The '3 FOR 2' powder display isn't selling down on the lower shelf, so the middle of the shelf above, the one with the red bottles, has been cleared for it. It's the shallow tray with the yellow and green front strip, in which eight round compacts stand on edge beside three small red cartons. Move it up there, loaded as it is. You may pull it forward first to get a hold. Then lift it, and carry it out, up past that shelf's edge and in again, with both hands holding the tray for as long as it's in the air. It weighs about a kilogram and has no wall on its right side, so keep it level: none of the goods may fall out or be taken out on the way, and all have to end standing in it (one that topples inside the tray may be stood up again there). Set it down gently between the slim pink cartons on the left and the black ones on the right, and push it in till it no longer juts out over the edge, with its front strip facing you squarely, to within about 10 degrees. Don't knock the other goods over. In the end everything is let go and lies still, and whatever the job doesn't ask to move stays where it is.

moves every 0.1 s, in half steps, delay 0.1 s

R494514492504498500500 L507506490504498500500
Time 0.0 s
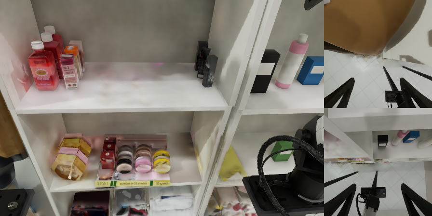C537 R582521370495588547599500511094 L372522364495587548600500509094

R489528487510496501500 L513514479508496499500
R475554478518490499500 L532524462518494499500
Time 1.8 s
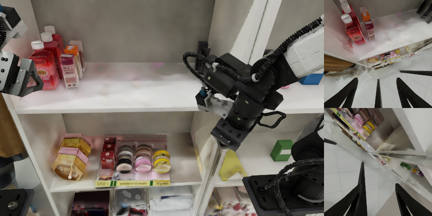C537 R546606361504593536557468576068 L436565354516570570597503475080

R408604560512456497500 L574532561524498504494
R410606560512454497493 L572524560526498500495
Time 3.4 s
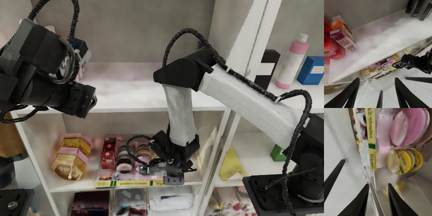C537 R515676383498592539490461591040 L456578364518561577594513469073

R502520496498494500500 L502494502
R504514494
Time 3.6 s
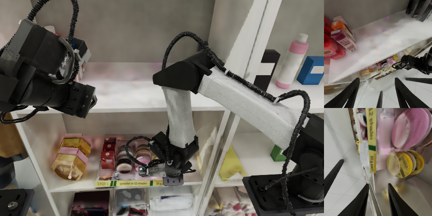C537 R515677383497592540489460591040 L456577364518560578594512469073

R506514494
R506514494
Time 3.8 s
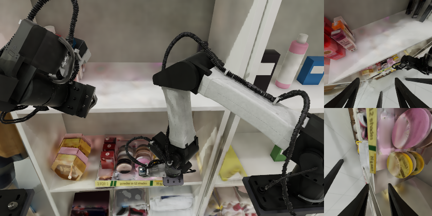C537 R515677383497592540488460591040 L456577364518560578594512469073

R506514494
R506512494
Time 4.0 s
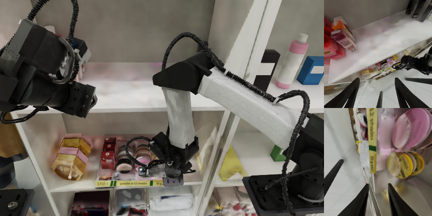C537 R515678382497592539488461591040 L456577364518560578594512469073

R504508496
hold
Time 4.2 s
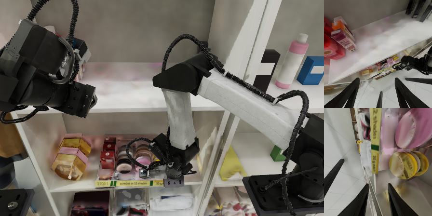C537 R516679382497592538487461591040 L456577364518560578594512469073

hold
hold
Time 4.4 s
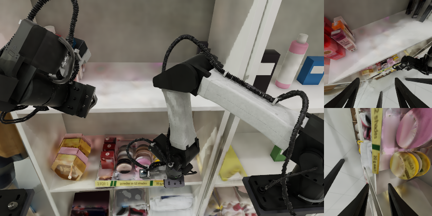C537 R516679382497592538487462591040 L456577364518560578594512469073

hold
hold
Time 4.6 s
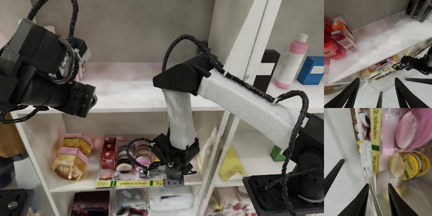C537 R515679382497592538488461591040 L456577364518560578594512469073

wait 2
R487508491492504499500 L502518498496502504500
R475516482484510497500 L504534496495506508500
R477530485484508497495 L504572494489512517495
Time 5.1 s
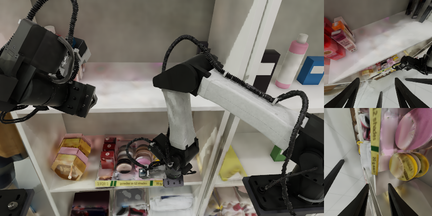C537 R513679384496592538489462592040 L457577364518560578594512469073

R497544486486508493495 L501606492484520525495
R517556479485504491495 L497634492480530531494
